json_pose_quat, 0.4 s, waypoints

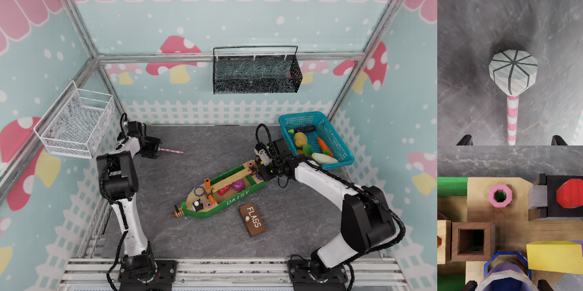R 361 -143 116, 44 23 -87, 49 -87 2, 42. L 531 352 52, 51 -28 -81, 81 -17 57, 54. Camera -118 47 886, 63 0 -78, 0 -100 0
{"right": {"position": [0.361, -0.143, 0.116], "rotation": [0.058, -0.933, -0.249, -0.253], "gripper": 0.042}, "left": {"position": [0.531, 0.352, 0.052], "rotation": [0.280, 0.756, 0.579, 0.123], "gripper": 0.054}}

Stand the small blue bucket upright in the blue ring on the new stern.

{"right": {"position": [0.363, -0.141, 0.106], "rotation": [0.058, -0.931, -0.249, -0.260], "gripper": 0.000}, "left": {"position": [0.531, 0.352, 0.051], "rotation": [0.281, 0.756, 0.579, 0.121], "gripper": 0.055}}
